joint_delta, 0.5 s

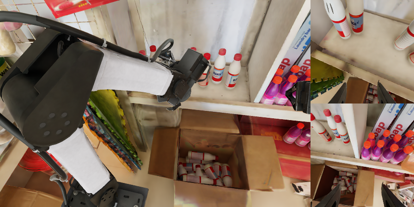R joints -7 54 44 -32 -13 -11, 295 -225 684, 74 14 -66, 18 -98 -1, 60. L joints -32 94 52 -17 -37 -45, 365 123 581, 67 30 -68, 40 -92 -1, 45. Camera -75 20 1043, 61 22 -76, 23 -97 -10

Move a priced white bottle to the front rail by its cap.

R500500500500500500499 L572611716394309416499
